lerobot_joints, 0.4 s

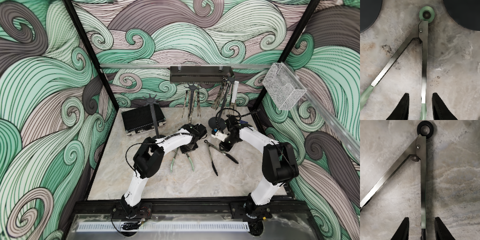R joints 11 101 69 -49 -9 -38, 336 -211 68, 14 19 -97, 77 -64 -2, 32. L joints -47 122 99 -63 -13 -70, 318 20 71, 22 10 -97, 39 -92 -1, 30. Camera -130 60 887, 65 0 -76, 0 -100 0
{"right_j1.pos": 11.2, "right_j2.pos": 100.7, "right_j3.pos": 68.6, "right_j4.pos": -48.6, "right_j5.pos": -9.3, "right_j6.pos": -37.7, "right_grip.pos": 34, "left_j1.pos": -46.6, "left_j2.pos": 122.0, "left_j3.pos": 98.9, "left_j4.pos": -63.0, "left_j5.pos": -12.9, "left_j6.pos": -69.7, "left_grip.pos": 32}

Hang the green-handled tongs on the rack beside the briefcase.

{"right_j1.pos": 11.2, "right_j2.pos": 100.7, "right_j3.pos": 68.6, "right_j4.pos": -48.6, "right_j5.pos": -9.3, "right_j6.pos": -37.7, "right_grip.pos": 34, "left_j1.pos": -46.5, "left_j2.pos": 123.1, "left_j3.pos": 96.5, "left_j4.pos": -58.6, "left_j5.pos": -12.4, "left_j6.pos": -67.6, "left_grip.pos": 34}
